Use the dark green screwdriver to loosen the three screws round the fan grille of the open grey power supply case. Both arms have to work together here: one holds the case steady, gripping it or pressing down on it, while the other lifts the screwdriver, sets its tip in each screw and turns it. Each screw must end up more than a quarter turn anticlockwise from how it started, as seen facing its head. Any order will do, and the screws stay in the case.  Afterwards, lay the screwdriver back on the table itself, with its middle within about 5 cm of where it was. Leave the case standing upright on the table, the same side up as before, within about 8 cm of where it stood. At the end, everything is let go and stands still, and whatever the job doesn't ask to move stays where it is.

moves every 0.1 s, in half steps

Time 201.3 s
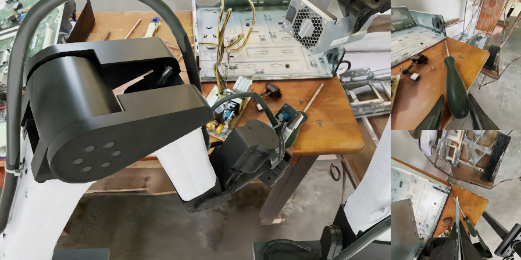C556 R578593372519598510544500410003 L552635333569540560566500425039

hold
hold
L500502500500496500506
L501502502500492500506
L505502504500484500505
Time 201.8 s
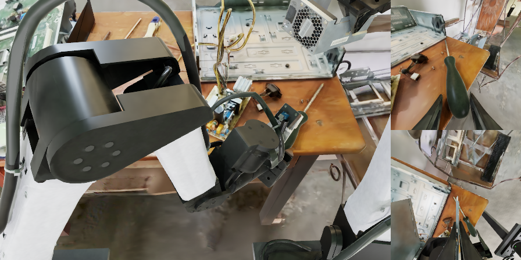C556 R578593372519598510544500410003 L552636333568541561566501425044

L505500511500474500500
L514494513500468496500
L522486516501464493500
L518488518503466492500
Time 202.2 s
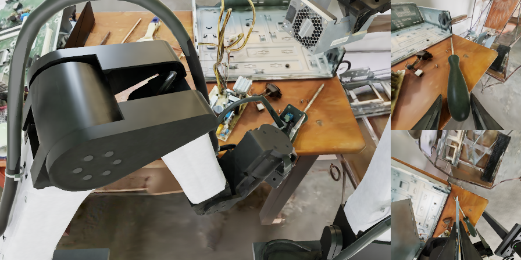C556 R578593372519598510544500410003 L552635334560543568574502433045

L513494516503470492500
L509500513502478495500
L506508508501486497500
L509510504501490497500
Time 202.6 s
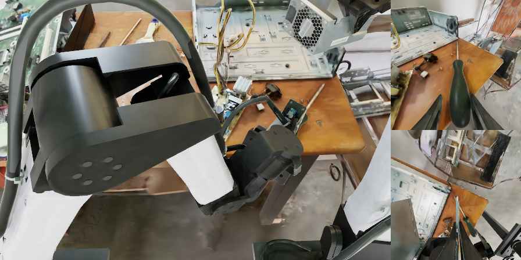C556 R578593372519598510544500410003 L553634336555541573580502439045

L510512502499492498500
L512512501499494498500
L509512500
L502512499
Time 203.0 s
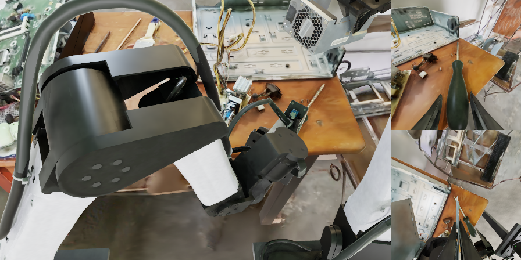C556 R578593372519598510544500410003 L554634336553540575581501441045

L502508499
hold
hold
hold
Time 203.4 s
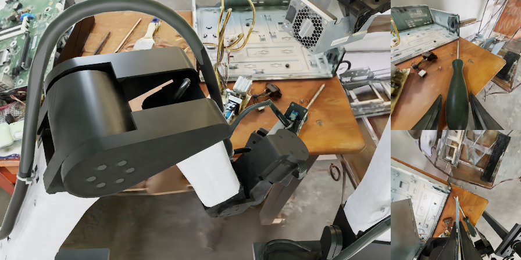C556 R578593372519598510544500410003 L554635336553540575581501442045

hold
hold
L500500500500500500460
L500500500500500500460
L500500500500500500468
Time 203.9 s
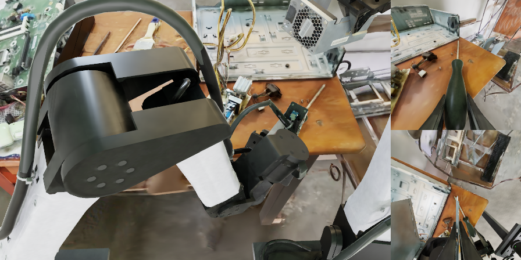C556 R578593372519598510544500410003 L554635336553540575581501442033

L500500500500500500468
L500500500500500500468
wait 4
L492496497
L486492494501500502490
L474462493504502503490
L464434491505504502490
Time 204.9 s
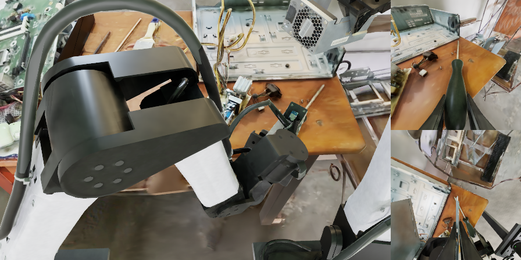C556 R578593372519598510544500410003 L552635335552542575581502442033

L427418493502514504490
L402408498499526503490
L379416501496534505490
L376430499492540506490
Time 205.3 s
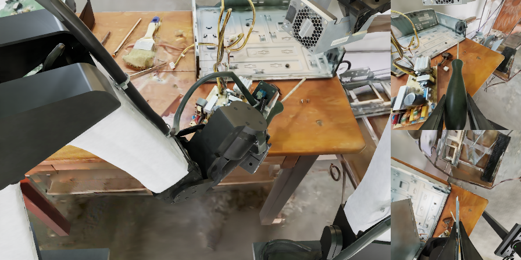C556 R578593372519598510544500410003 L534624336555547569577503437033

L391424493496548505490
L406408492500552500490
L418384497504554494490
L422372497503556489490
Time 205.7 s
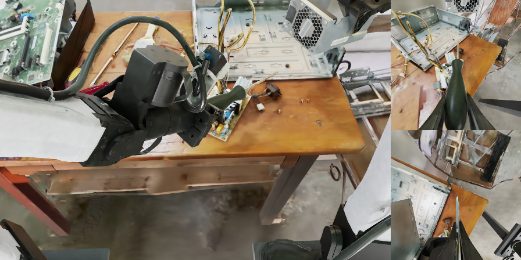C556 R578593372519598510544500410003 L513613338561556556568500426033

L463362499501548475490
L509340504502540461490
L535354498499530458490
L532382493494522462490
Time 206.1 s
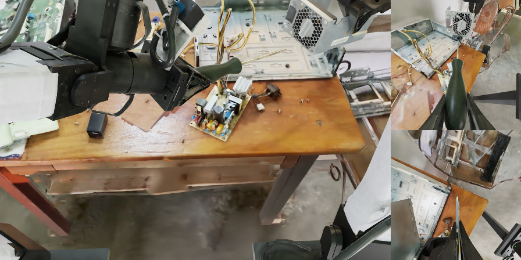C556 R578593372519598510544500410003 L511596341574550545557489418033

L523412493493514470490
L515428494496510475490
L509446495498506483490
L504458495500506487490
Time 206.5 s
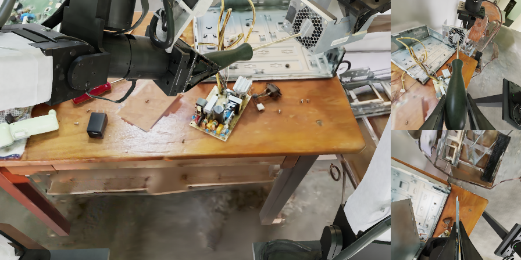C556 R578593372519598510544500410003 L513590341579545541554481418033

L502464495503506489490
L502466495503506489490
L501466497504504491490
L501468497504504491490
